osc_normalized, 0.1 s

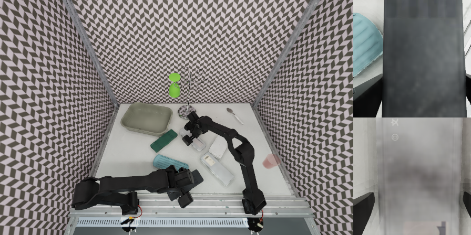R 405 -36 23, 19 18 -97, 66 -75 -1, 86. L 80 44 87, 21 -36 -91, -87 -49 0, 68. Camera -124 69 877, 64 1 -77, 0 -100 -1

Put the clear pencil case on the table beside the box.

[0.001, -0.002, 0.005, -0.003, -0.002, 0.000, -0.96, 0.000, 0.000, 0.000, 0.000, 0.000, 0.000, 0.37]
